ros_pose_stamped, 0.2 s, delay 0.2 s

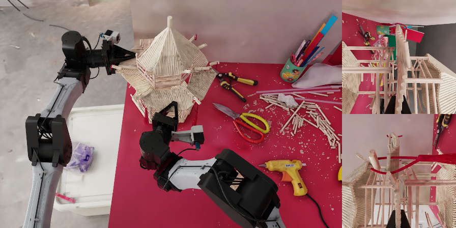R 430 -29 159, 94 -35 0, 0 0 -100, 6. L 618 102 159, 8 -100 0, 2 0 100, 7. Camera -14 -7 887, 50 -2 -87, -1 -100 1
right_pose: {position: {x: 0.4300, y: -0.0290, z: 0.1586}, orientation: {x: -0.402, y: 0.580, z: -0.581, w: 0.406}}
right_gripper: {position: 0.0055}
left_pose: {position: {x: 0.6177, y: 0.1020, z: 0.1585}, orientation: {x: 0.707, y: 0.034, z: 0.020, w: 0.706}}
left_gripper: {position: 0.0072}

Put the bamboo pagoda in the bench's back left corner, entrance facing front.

right_pose: {position: {x: 0.4293, y: -0.0307, z: 0.1553}, orientation: {x: -0.409, y: 0.580, z: -0.583, w: 0.396}}
right_gripper: {position: 0.0563}
left_pose: {position: {x: 0.6182, y: 0.1016, z: 0.1563}, orientation: {x: 0.709, y: 0.042, z: 0.018, w: 0.704}}
left_gripper: {position: 0.0556}
